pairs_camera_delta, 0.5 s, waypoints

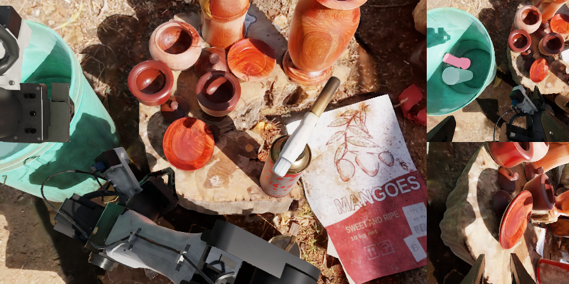R -92 65 786, 28 -50 82, 68 -50 -54, 30. L -233 -44 548, 4 -13 99, 100 4 -4, 92. Camera 806, 0 -35 -94

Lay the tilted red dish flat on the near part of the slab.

R: position x=+0 y=-14 z=+6 rotation rx=+0.3 ry=-3.9 rz=+0.0 grip=-1 | L: position x=+0 y=+0 z=+0
